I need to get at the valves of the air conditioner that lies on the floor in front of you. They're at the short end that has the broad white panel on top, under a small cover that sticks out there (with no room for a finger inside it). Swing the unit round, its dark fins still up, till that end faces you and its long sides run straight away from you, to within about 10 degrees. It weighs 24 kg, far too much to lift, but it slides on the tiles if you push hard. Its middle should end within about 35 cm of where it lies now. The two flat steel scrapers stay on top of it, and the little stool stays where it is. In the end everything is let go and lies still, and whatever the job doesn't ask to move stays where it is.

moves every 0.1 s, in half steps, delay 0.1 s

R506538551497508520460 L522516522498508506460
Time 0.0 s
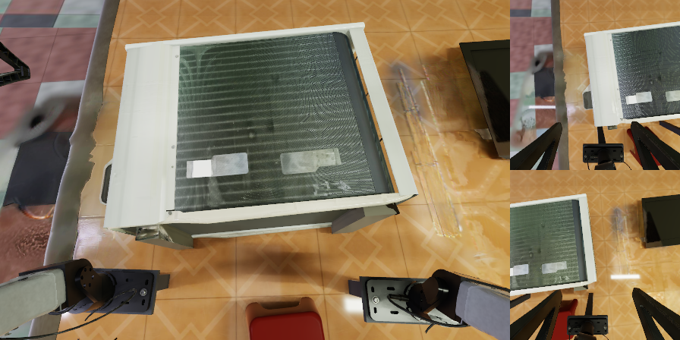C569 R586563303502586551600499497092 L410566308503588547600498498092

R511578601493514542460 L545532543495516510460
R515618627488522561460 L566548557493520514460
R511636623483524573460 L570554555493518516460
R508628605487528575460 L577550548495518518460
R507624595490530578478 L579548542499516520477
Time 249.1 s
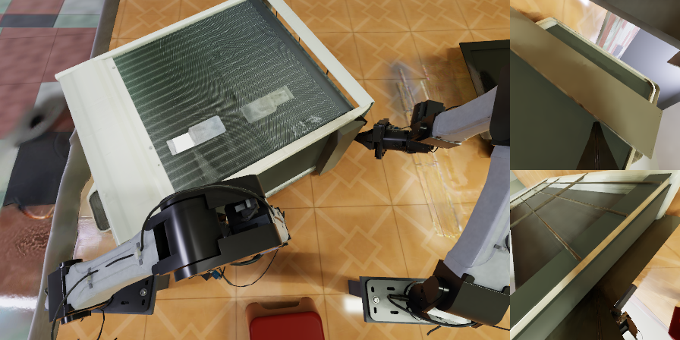C569 R564670340419547535511571431000 L448659273411538526454422457000

R405422459497486544500 L449494458445500534500
R378414443492470556500 L438490441454484533500
R359404430493456564500 L427486429459470533500
R338392416497444572500 L414482414461462537500
R307372390498430588500 L392468384456444547500
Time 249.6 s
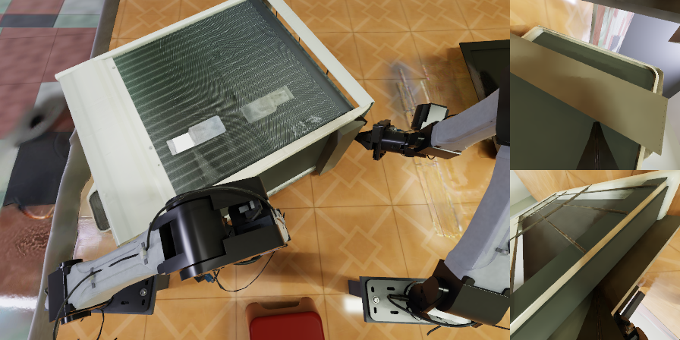C569 R564669340424549544506572431000 L447660274411535529458412477000

R277350363498416604500 L370456356452428559500
R500500500500500500500 L500500500500500500500
R500500500 L500500500500500500500
R494502500 L502502502
R490496497499494508500
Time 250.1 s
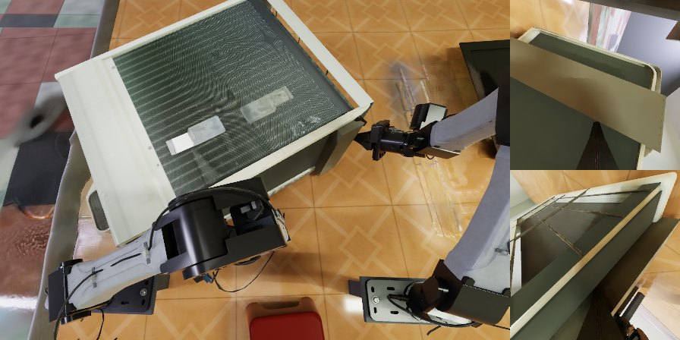C569 R564670340426551544507570429000 L447660274410533529460411479000

R488490497501494510500
R486486499505492512500
R486484499505492512500
R484482499505492512500
R484482497505492512500
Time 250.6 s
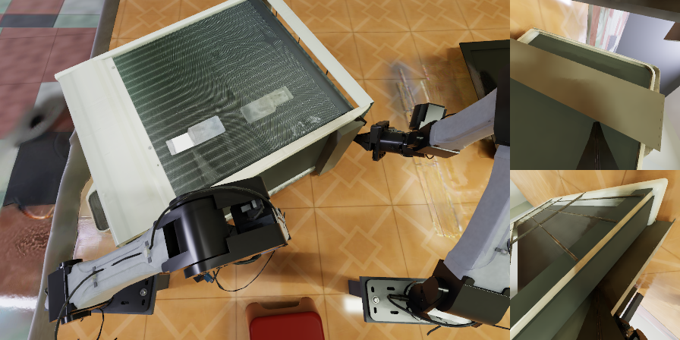C569 R564671340427553543508569428000 L447660274409532528462410479000

R484482497505494512500
R484482497505494514500
R484482497503494514500
R484482495503494514500
R484482495503494514500
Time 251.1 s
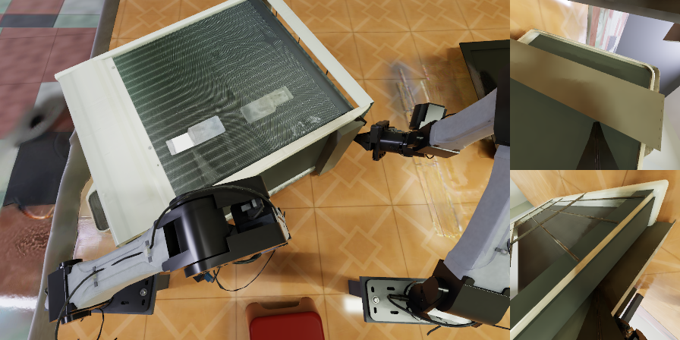C569 R564671340427553543508569428000 L447660274409532527462410479000

R473474490503488520500 L490500495496498504500
R463466485504484526500 L482498493492496505500
R453460485506482532500 L475498484487494509500
R447456484507478537500 L465496479483492511500
R397434454504462556500 L438486447476476522500
R345414423503444574500 L406476413467458536500
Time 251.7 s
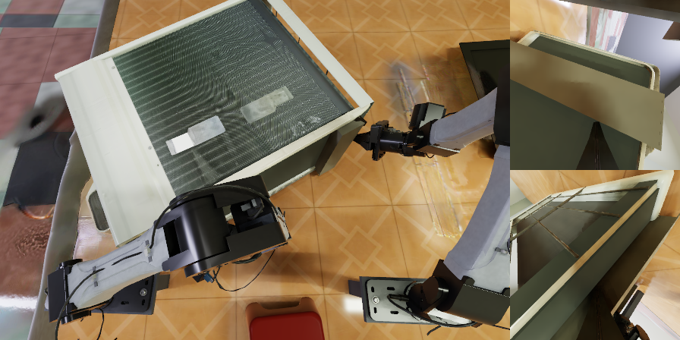C569 R563670340425551541507569428000 L447660274409532527462409481000

R313390392501432592500 L384462383462440547500
R279364364498418612500 L364448354456426559500
R279364362498422612500 L362448356456426559500
R500500500500500500500 L500500500500500500500
L500500500500500500500
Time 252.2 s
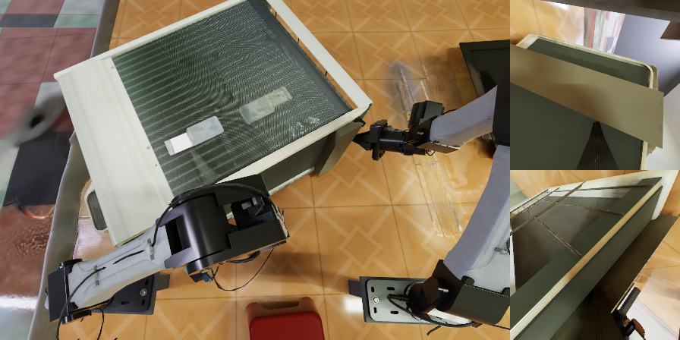C569 R562670339423551538510569428000 L445660274408531525464408482000

R490498495 L506500496
R484490495499496508500 L504500494
R482486495501494512500 L504500494
R480484495501494514500 L502498494
R480482495503494514500 L504498494
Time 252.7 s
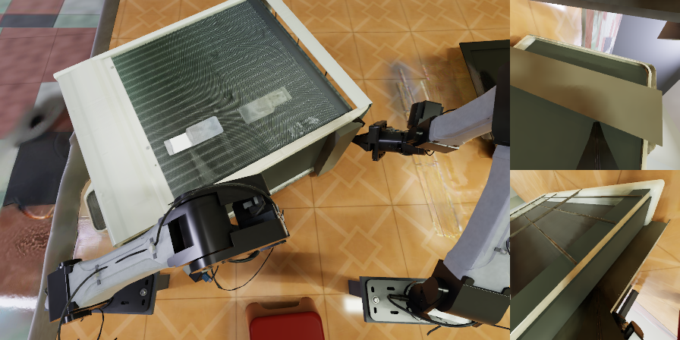C569 R563672339426555538512567427000 L445660274407529525466407483000

R480482495503494514500 L504498494
R480482495503494514500 L504498494
R469472490505494520500 L495498492498498500500
R459460485506492529500 L487496487494498502500
R448458476503490536500 L477494480492498505500
R440454472503488544500 L472494474487496507500
R394430444499468562500 L436480437478476520500
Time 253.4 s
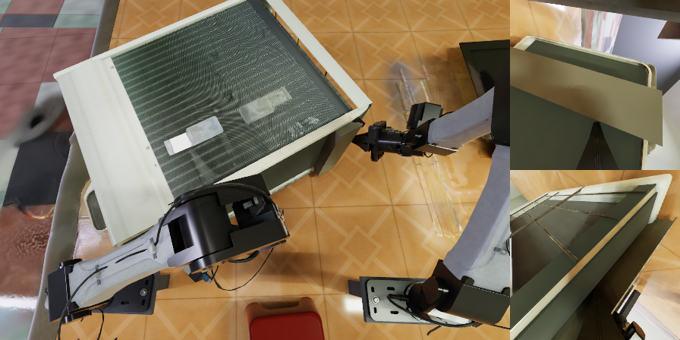C569 R562671339425553540510569428000 L445660274408529525467407484000

R342406414498448580500 L401468401467456536500
R308380386497432598500 L379450369462436549500
R274354353493416618500 L358432335455418563500
R272354349494416616500 L353432337451418565500
R274354347496416612500 L355434341447420562500
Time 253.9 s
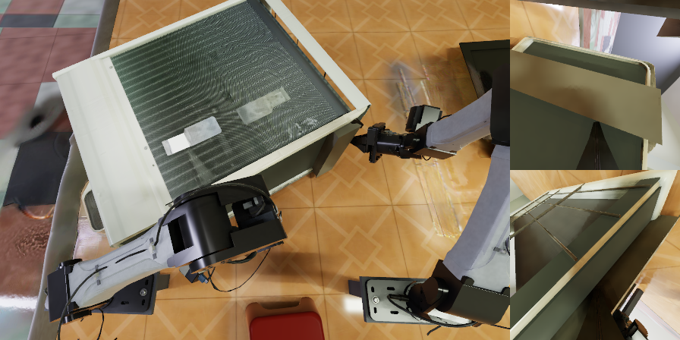C569 R560671337423550540507568427000 L443660274407527525469406486000

R282356352498418606500 L365432344448422558500
R296356359501422602500 L379434349448422554500
R347382401504442579500 L420456386463442535500
R396410440508462557500 L461478423477462514500
R446432474507478539500 L499496460492480499500
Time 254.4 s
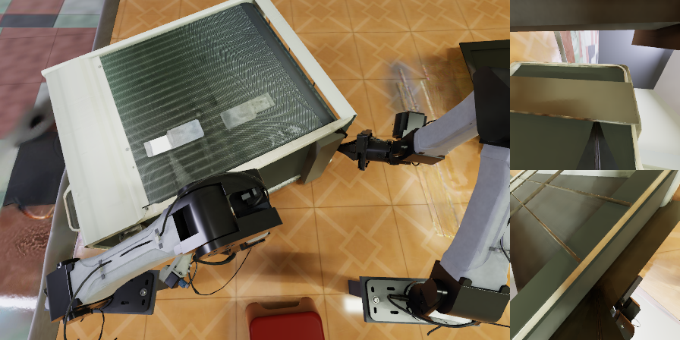C569 R550669330415543531507567426000 L431657269402514515486401498000

R484454501507492521500 L525508492501498486500
R517470519507502509500 L547514515508510476500
R552486536508514495500 L567518541514522471500
R544486533508512495500 L563514539512522473500
R532482526508508499500 L550504532510520479500
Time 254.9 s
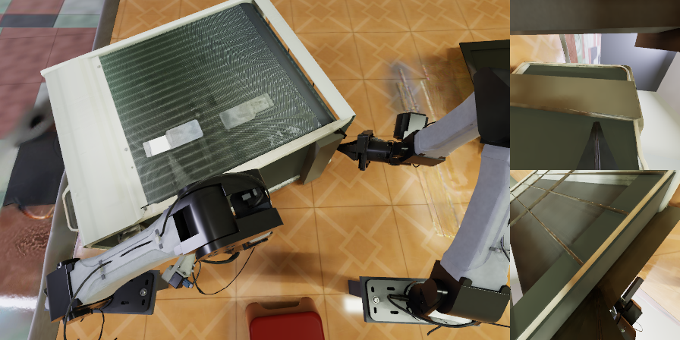C569 R553670332418545535505567426000 L434659270403518515482402498000

R507474515508500507500 L535496521507516484500
R497470510507496511500 L531498516505514486500
R495466510509496511500 L529498514505512486500
R495466510509496513500 L529496514505510486500
R493468508507496513500 L529496514505510486500
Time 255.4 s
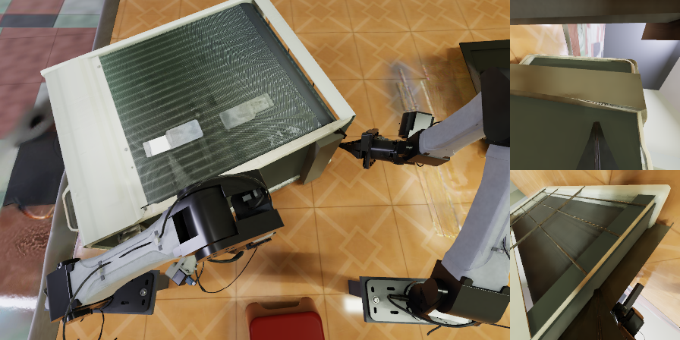C569 R556671333421548538506567426000 L435660271404520518480402497000

R493468508507496513500 L529496514505510486500
R493466508507496513500 L529496514505510486500
R495466508509496513500 L529496514505510486500
R493468508509496513500 L525498512505510488500
R493466508509496513500 L516500507502506494500
R493468508507496513500 L506500502
R493466508509496513500
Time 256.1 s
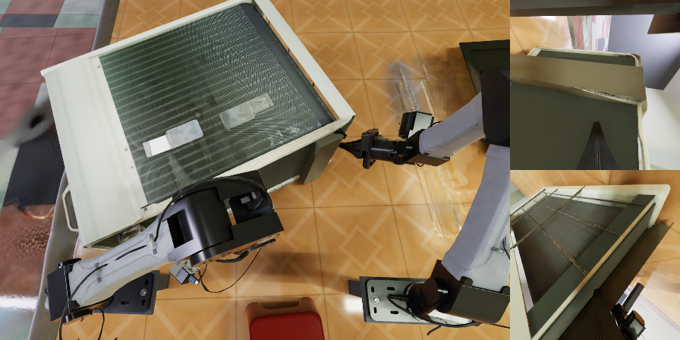C569 R556671333421548538506567426000 L439659273406524522474403496000

R493466508509496511500
R492474495504498504500 L517488489517502483500
R493482481500500496500 L530476478533504466500
R500478474499504486500 L540454469553492438500
R506468470501508480500 L539440463560474418500
R510458479506508474500 L524436470556444414500
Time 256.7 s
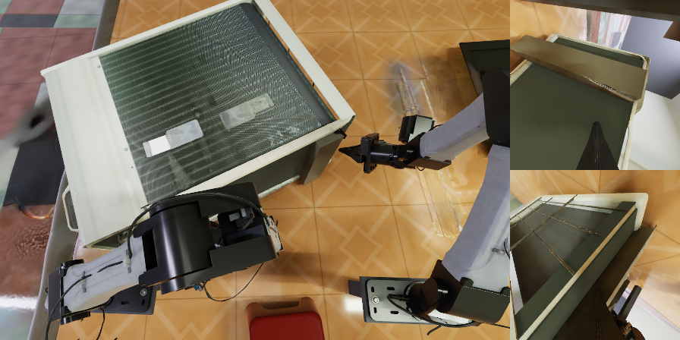C569 R557673330427556539508564423000 L445655271415542531451415481000

R510458479506508472500 L510440479548422415500
R506464474504508470500 L495448484538406419500
R504468474506508470500 L489452485532398420500
R500470476506508472500 L491454485528394420500
R498472476504508472500 L495458486524394420500
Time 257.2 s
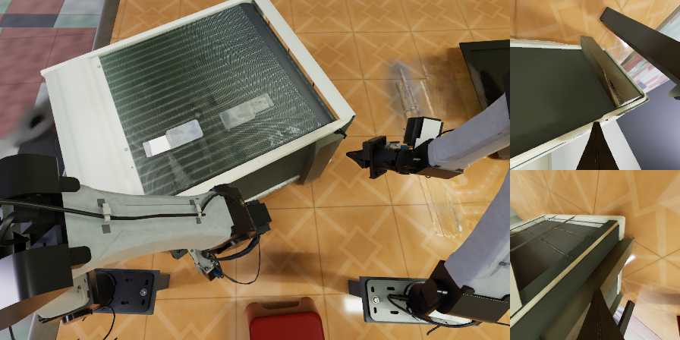C569 R561670325446571544519562424000 L449641270444581518434468432000

R496474476506506472500 L486464495515388427500
R496474478506506472500 L482470503507382432500
R496476478508508475500 L475478512500378440500
R495476480508508475500 L475482516496378442500
R496476478508508475500 L472484522492376445500
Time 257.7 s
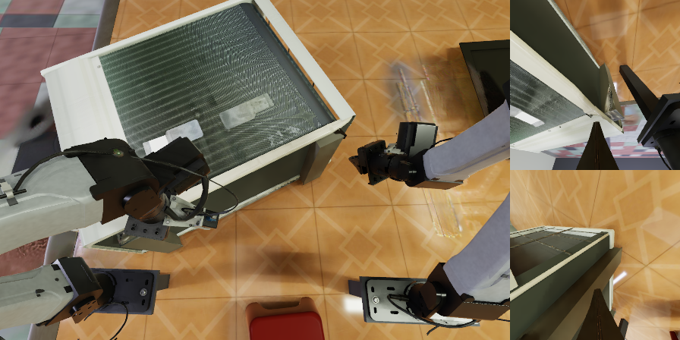C569 R562668320466580549529558424000 L445631275482598505492503400000

R496476478508508475500 L472484528488376445500
R495476480510508477500 L471482534486378443500
R495478480510508477500 L473480538486378439500
R494480477510506477500 L471476546487380437500
R492478475512506477500 L468472554487380435500
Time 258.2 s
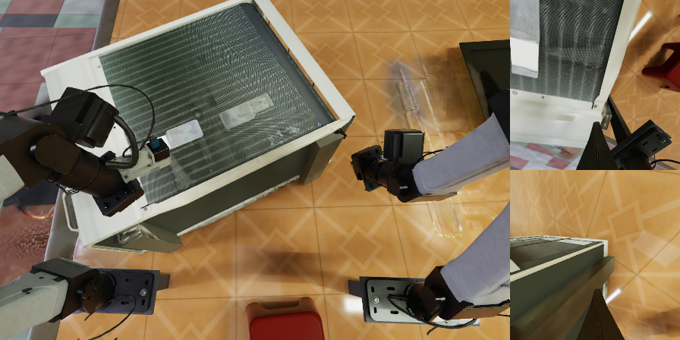C569 R563666317486583554538554425000 L434626284514599503569492428000

R490478475512504477500 L452474559483382435500
R488480475512502477500 L437476568481382432500
R482478475514500477500 L415482572477384430500
R478478472516498477500 L400486575477386426500
R466478469518492479500 L380488581484390421500
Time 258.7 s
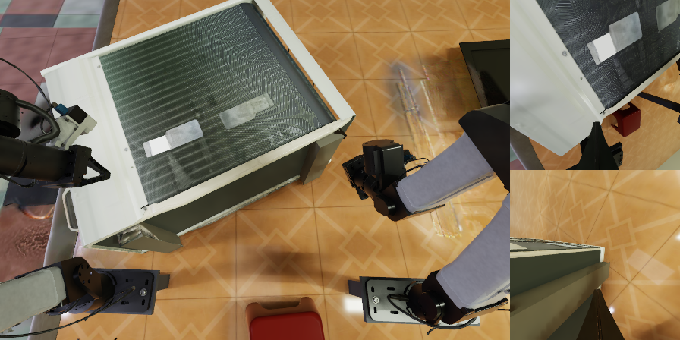C569 R560664312503580560549551430000 L416624295541590516591458502000

R460478469518488479500 L368488585488392417500
R454484465515486481500 L354502580496404421500
R455488463513484481500 L344514577501416430500
R455494461513484481500 L339536564506434444500
R457498459513484481500 L335550556511448459500
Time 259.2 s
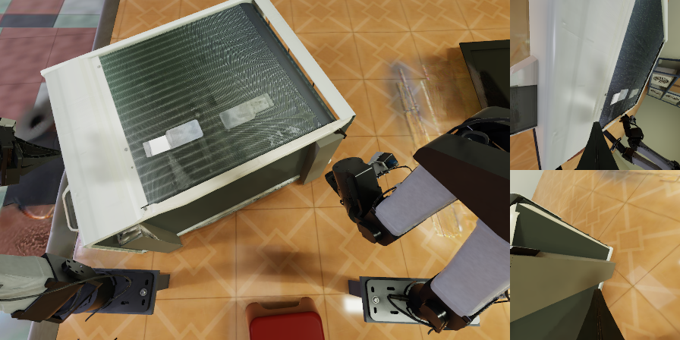C569 R550659309508569572564552444000 L383627309556571543547430555000

R453498462515484483500 L364586544507462462500
R448496468517484483500 L391618536503472464500
R443498486515488491500 L448658524493482459500
R437496509514492501500 L489680515487490457500
R433492537513498511500 L513648509489492463500
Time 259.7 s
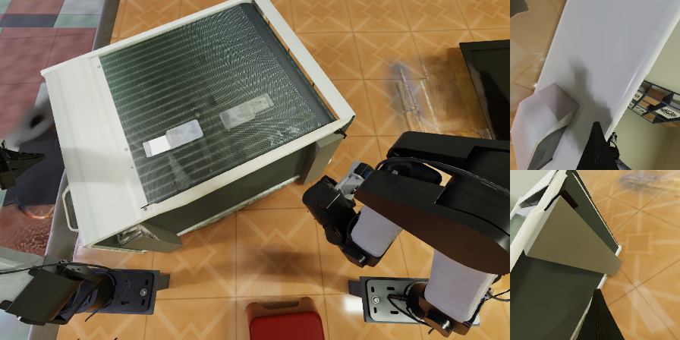C569 R540659303507560580577548457000 L360647316558561553523425562000

R434496547511500515500 L520610505492494471500
R454502547507502515500 L522566506496494478500
R471508544503504514500 L523548510497496482500
R483508537501506512500 L532538506497496482500
R491508535499506512500 L536534503495498482500
